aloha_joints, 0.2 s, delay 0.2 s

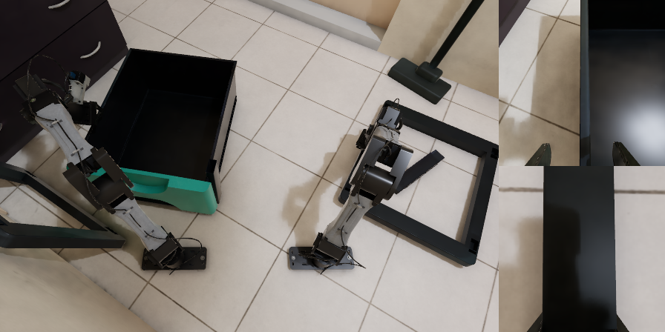R joints -29 113 72 -23 1 2, 398 -451 31, 38 -23 -90, -51 -86 0, 41. L joints 42 113 114 -62 31 43, 410 481 235, 65 -11 -75, -17 -99 0, 50. Camera -179 -5 994, 46 0 -89, 0 -100 0
[0.729, 1.977, 1.988, -1.083, 0.549, 0.757, 0.54, -0.501, 1.978, 1.262, -0.399, 0.017, 0.036, 0.44]

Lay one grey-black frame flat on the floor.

[0.729, 1.977, 1.989, -1.083, 0.549, 0.757, 0.54, -0.365, 1.832, 1.384, -0.663, 0.131, 0.088, 0.00]
